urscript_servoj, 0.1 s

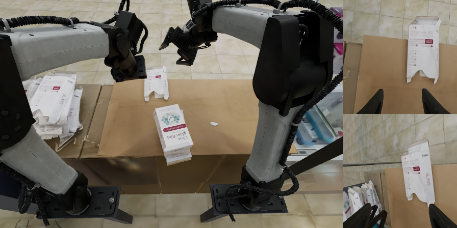R joints 17 112 96 -39 -27 40, 457 -21 168, 36 58 -73, -11 -75 -65, 80. L joints -23 95 72 -39 -10 -27, 384 110 130, 49 -2 -87, 10 -99 8, 55. Camera -85 -5 555, 58 -3 -82, -2 -100 2
servoj([0.3031, 1.9634, 1.6766, -0.6733, -0.4687, 0.6951]) # right
rq_move(38) # right
servoj([-0.3945, 1.6653, 1.2604, -0.6831, -0.1700, -0.4781]) # left
rq_move(106) # left

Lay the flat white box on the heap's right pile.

servoj([0.2433, 2.0921, 1.7645, -0.6094, -0.5922, 0.7266]) # right
rq_move(53) # right
